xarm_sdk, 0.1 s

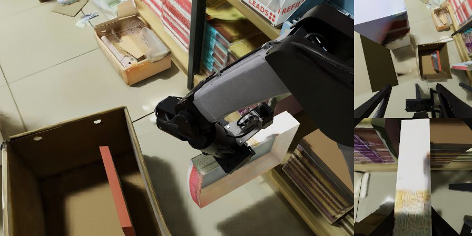R 291 -214 -187, 13 -56 -82, -97 -25 2, 44. L 274 354 171, 50 -1 -87, -2 -100 0, 92. Camera -6 14 439, 55 -16 -82, -28 -96 0
right.set_servo_cartesian([291.1, -213.9, -186.9, 178.4, -34.8, -74.5])
right.set_gripper_position(407)
left.set_servo_cartesian([273.8, 353.6, 171.4, -179.8, -29.8, -1.3])
left.set_gripper_position(850)

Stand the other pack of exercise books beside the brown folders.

right.set_servo_cartesian([293.8, -230.7, -169.9, 178.5, -40.4, -74.5])
right.set_gripper_position(0)
left.set_servo_cartesian([273.8, 353.6, 171.5, -179.8, -29.8, -1.3])
